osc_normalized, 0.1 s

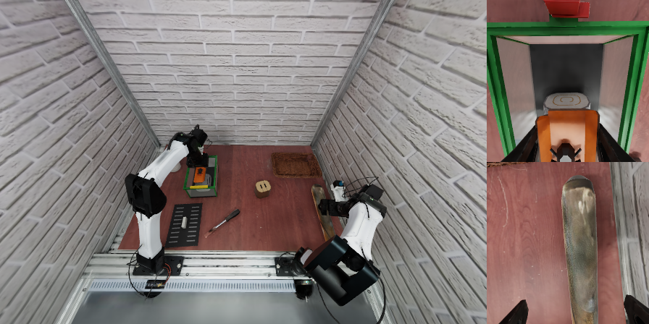R 218 -468 142, 42 -2 -91, -6 -100 0, 95. L 444 173 149, 22 2 -98, 6 -100 0, 56. Camera -52 -55 810, 62 -1 -78, 0 -100 1

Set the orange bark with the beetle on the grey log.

[0.000, 0.000, 0.000, 0.000, 0.000, 0.000, -0.99, -0.002, -0.010, -0.031, 0.000, 0.000, 0.000, -0.07]
